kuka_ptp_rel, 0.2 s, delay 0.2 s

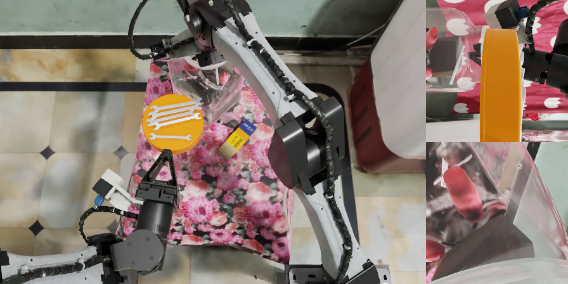R joints 31 140 138 -67 9 -76, 487 -16 205, 37 5 -93, 89 26 37, 21. L joints -75 84 15 64 -66 -93, 222 54 257, 99 -14 -3, 3 -2 100, 19. Camera 32 -37 919, 32 1 -95, 0 -100 -1

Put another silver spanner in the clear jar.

R: PTP_REL {A1 -1.42, A2 -3.44, A3 -2.35, A4 1.36, A5 -3.53, A6 1.55}
R: GRIP(20.4)
L: GRIP(0.0)
